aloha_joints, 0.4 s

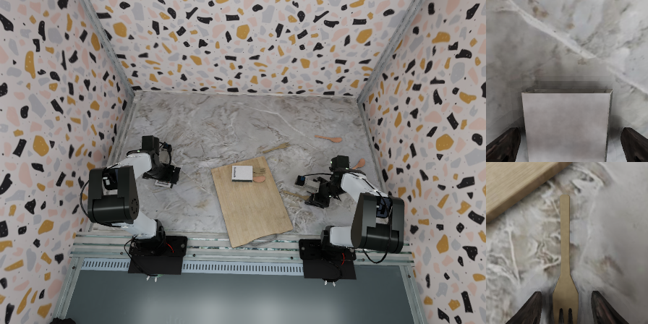R joints -7 77 32 -42 -24 -79, 199 -258 17, 11 40 -91, 96 -29 -1, 49. L joints 7 88 41 -30 4 16, 277 322 15, 24 -5 -97, -17 -99 0, 91. Camera -190 14 960, 50 -1 -87, 2 -100 2
[0.116, 1.537, 0.715, -0.517, 0.066, 0.273, 0.99, -0.115, 1.342, 0.563, -0.725, -0.421, -1.379, 0.53]

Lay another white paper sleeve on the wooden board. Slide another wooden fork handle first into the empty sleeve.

[0.116, 1.537, 0.714, -0.516, 0.066, 0.266, 0.97, -0.115, 1.342, 0.563, -0.725, -0.421, -1.379, 0.54]
